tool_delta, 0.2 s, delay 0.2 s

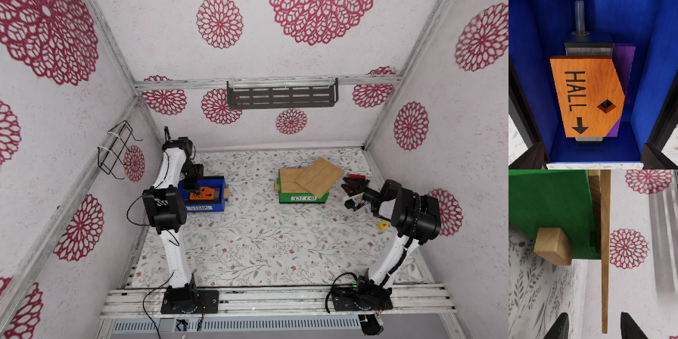R 393 796 567, -70 14 70, -7 -99 13, 42. L -269 768 545, 15 99 1, -1 -1 100, 81. Camera 888, -2 77 64, 100 3 0

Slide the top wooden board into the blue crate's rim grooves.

R498510501500500496501 L498498495501499501499
